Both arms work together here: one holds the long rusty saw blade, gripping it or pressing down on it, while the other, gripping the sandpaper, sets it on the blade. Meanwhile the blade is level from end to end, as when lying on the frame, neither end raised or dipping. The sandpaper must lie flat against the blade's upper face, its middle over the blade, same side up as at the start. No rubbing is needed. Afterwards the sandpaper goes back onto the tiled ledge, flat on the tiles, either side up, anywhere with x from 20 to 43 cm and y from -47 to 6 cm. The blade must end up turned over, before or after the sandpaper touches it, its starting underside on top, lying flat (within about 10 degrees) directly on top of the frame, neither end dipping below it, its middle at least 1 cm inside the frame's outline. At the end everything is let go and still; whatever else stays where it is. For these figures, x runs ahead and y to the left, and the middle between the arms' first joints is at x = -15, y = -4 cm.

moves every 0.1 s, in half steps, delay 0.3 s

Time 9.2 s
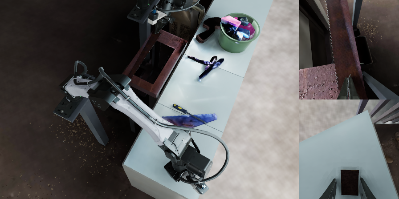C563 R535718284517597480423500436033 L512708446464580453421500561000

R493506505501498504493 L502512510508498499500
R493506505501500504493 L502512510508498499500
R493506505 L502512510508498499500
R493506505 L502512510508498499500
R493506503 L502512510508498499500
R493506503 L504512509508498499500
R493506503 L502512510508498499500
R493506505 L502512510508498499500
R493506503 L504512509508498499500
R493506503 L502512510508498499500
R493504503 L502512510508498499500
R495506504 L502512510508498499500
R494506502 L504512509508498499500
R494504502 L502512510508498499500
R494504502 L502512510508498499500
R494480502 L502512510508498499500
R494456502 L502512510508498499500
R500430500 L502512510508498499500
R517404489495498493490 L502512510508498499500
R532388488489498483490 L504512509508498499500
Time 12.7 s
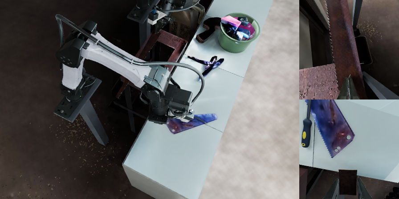C563 R514698333510599496483498401028 L512708446464580453421500561000

R497452621505416479490 L504512509508498499500
R493454622506418481490 L504512509508498499500
R489458624507418480490 L502512510508498499500
R489460624508418482490 L502512510508498499500
R487464623509420484490 L504512509508498499500
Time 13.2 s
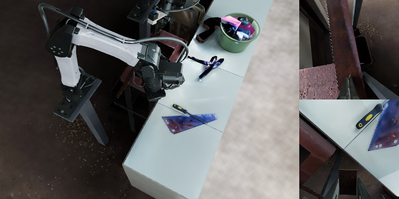C563 R509697354509599504529501404028 L512708446464580453421500561000

R485466625511420483490 L504512509508498499500
R482470627513426482490 L504512509508498499500
R479472632513430484490 L504512509508498499500
R481476629513452484490 L504512509508498499500
R483482624513474484490 L504512509508498499500
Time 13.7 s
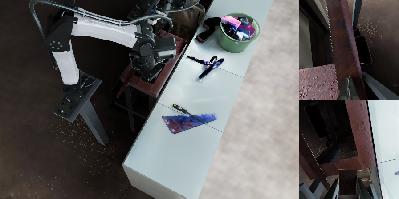C563 R500698379503600510576504435028 L512708446464580453421500561000

R492488603513492484490 L504512509508498499500
R498490586513502484490 L504512509508498499500
R508494561512506487490 L504512509508498499500
R514496544512506487490 L504512509508498499500
R522498530510504488490 L504512509508498499500
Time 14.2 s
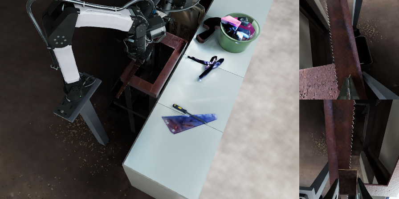C563 R492702400500599511591505459028 L512708446463580453421500561000

R520502525509502490490 L504512509508498499500
R521504522509500490490 L504512509508498499500
R521504522509500490490 L504512511508498499500
R521502522508500488490 L504512511508498499500
R522498524508498488490 L504512509508498499500
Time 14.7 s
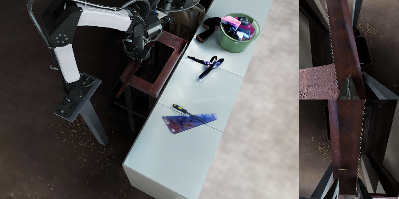C563 R490706404502599512590504457028 L512708446463580453421500561000

R519504521509498490490 L504512509507498497500
R519510521508498493490 L504512511507498497500
R517510521508498493490 L504512511508498499500
R516510520506498493490 L504512511508498499500
R513508518505498496490 L504512511508498499500
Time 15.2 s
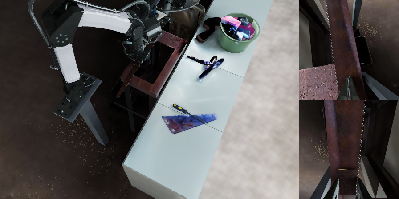C563 R491708405503599513590503457028 L512708446463580453421500561000

R513508517505498496490 L504512509507498497500
R513508518505498496490 L504512509507498497500
R513508518505498496490 L504512511508498499500
R513508518505498496490 L504512511508498499500
R513508518505498496490 L504512511508498499500
R513508518505498496490 L504512509507498497500
R513508518505498496490 L504512509507498497500
R513508518505498496490 L504512511508498499500
R513508518505498496490 L504512511508498499500
R513508518505498496490 L504512511508498499500
R513486518505498496490 L504512509507498497500
R513464518505498496490 L504512509507498497500
R531438509507502495490 L504512511508498499500
R553412504507508491490 L504512511508498499500
R588408501512530481490 L507484512508498499500
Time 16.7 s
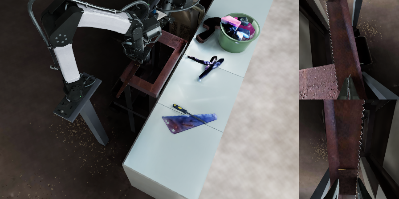C563 R491708405504599514590503457027 L512708446463580453421500561000

R606414492512552476490 L509458514507498497500
R606432481509568479490 L531416514504498494500
R605442477507574480490 L560376505493498488500
R606448475507578480490 L586362506485500482500
R606448470507580480490 L594368516482504481500
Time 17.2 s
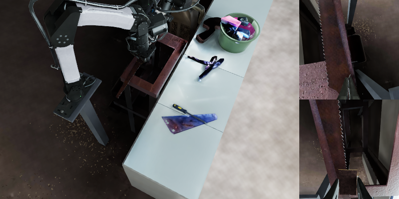C563 R497700401504599512582504443027 L509706450459582460421490560000

R608452468507582478490 L589396520483508483500
R608454468507584478490 L582420518485510484500
R607458466507584478490 L561442515488512485500
R608460463506584476490 L548454509488510485500
R607466461504584477490 L531468503490508485500
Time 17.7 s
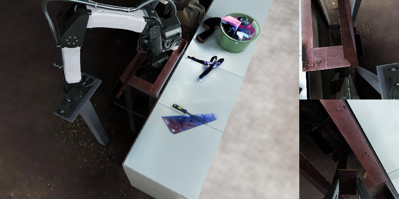C563 R511698393511599505546500411027 L523684455461582458418490556000

R605470462504584477490 L522476500491506488500
R605478462504584477490 L516480498492504490500
R603482461504584477490 L516480496493502492500
R598504461504562477490 L514480497493500492500
R595522462504540477490 L514480497495500491500
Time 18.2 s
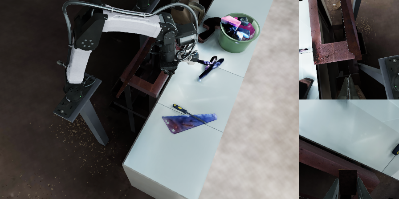C563 R526700385514599496496496400027 L528680458461582457420494560000

R576530474503522480490 L509484496495500493500
R562524487503510480490 L505488496
R547512499504504481490 L502492499
R532514501503502486490 L500494500
R528514500502502489490 L499496498
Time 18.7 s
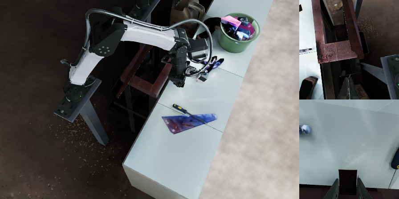C563 R537711378514598490466495406027 L530678457464582456421497561000

R528510500502502489490 L499496498
R530498499501502487490 L499496498
R532492501501502487490
R528496500502502489490
R526500501502502489490
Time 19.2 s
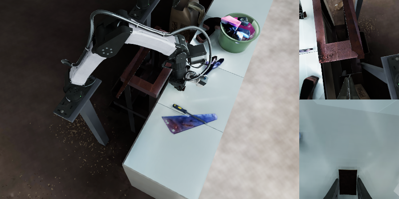C563 R539718377516598490465496406027 L530678457464582456421498561000

R523500500503502490490
R522498500503502492490
R520498501503502492490
R520498501503502492490
R520498501503502492490
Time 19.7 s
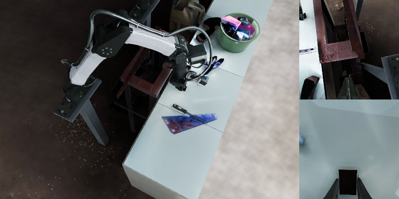C563 R540718377518598490465497406027 L530677457464582455421498561000

R515498501502502495490
R513498499
R511498500
R509498501
R509498501
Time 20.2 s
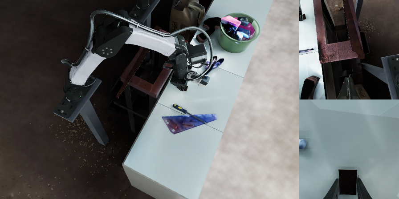C563 R541718377520597490464498407027 L530677457464582455420499561000

R507498502
R505498502
R503498501
hold
hold
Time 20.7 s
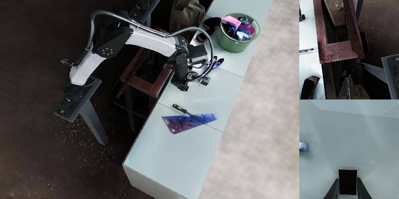C563 R542718377521597491464499407027 L530677457464582455420499561000

hold
R500492500500500500514
R498488501
R498484501500500500506
R499478503
R501466504499498498509
R503454503501498497510
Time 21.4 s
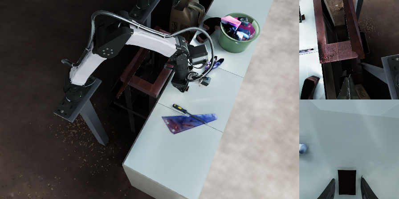C563 R542718377521597491463499407039 L530677457464582455420499561000

R508434503500498494506
R512414504501498491500
R508394499502498489500
R505376496501498487500
R477356474516498479500
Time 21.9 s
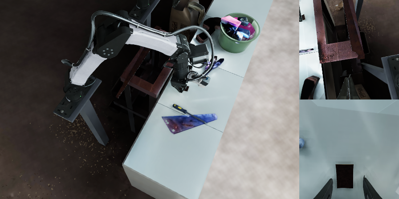C563 R540716377516598490463497407047 L530677457464582455420499561000

R455334455529498470500
R418342437545496466500
R399370436555492464500
R381414445560486467500
R374438456564480467500
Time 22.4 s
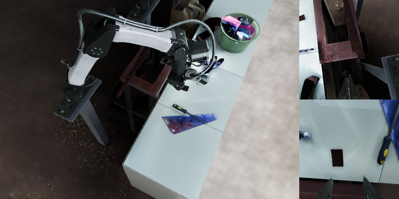C563 R535701370519598497460505408047 L530677457464582455420498561000

R371450465566478464500
R376452472565476458500
R373460482564474454500
R377466487560474449500
R380478494555476443500
